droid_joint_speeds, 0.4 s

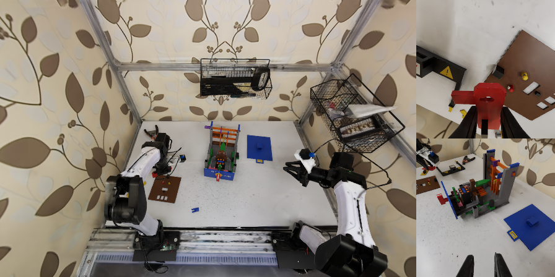R joints -26 59 52 -59 -61 -62, 245 -261 241, 57 70 -43, 78 -63 0, 20. L joints -4 90 64 -55 -8 66, 307 309 99, 16 13 -98, -91 -36 -20, 28. Camera -127 70 889, 63 1 -78, 1 -100 -1

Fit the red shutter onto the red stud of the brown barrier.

[0.00, 0.00, 0.00, -0.01, -0.01, -0.01, 0.77, 0.08, 0.01, -0.11, -0.01, -0.12, 0.71, 1.00]
